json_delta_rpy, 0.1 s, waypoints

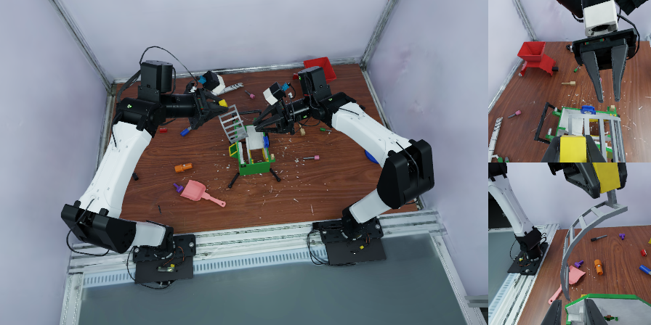R 253 -24 284, -17 96 -21, 98 14 -15, 16. L 278 74 351, 28 -85 -45, -96 -23 -17, 15. Camera -199 45 936, 46 -2 -89, -9 -100 -2

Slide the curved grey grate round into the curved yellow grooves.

{"right": {"position": {"x": -4.9, "y": -1.1, "z": 1.8}, "rotation": {"roll": 0.6, "pitch": 0.5, "yaw": 0.5}, "grip": 0.19}, "left": {"position": {"x": 1.8, "y": 0.6, "z": 0.1}, "rotation": {"roll": 0.3, "pitch": -0.3, "yaw": 0.3}, "grip": 0.00}}
